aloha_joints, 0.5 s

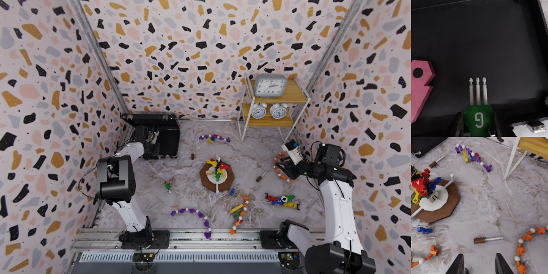R joints -20 59 59 -58 -40 -43, 258 -284 238, 61 45 -65, 59 -81 -1, 30. L joints 6 105 67 -20 8 16, 447 332 69, 54 -9 -83, -18 -98 -1, 33. Camera -129 62 879, 64 -2 -77, 0 -100 2
[0.113, 1.834, 1.177, -0.355, 0.139, 0.271, 0.35, -0.353, 1.028, 1.035, -1.004, -0.693, -0.752, 0.32]

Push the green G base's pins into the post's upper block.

[0.121, 1.798, 1.155, -0.379, 0.142, 0.276, 0.00, -0.353, 1.028, 1.035, -1.004, -0.693, -0.752, 0.32]
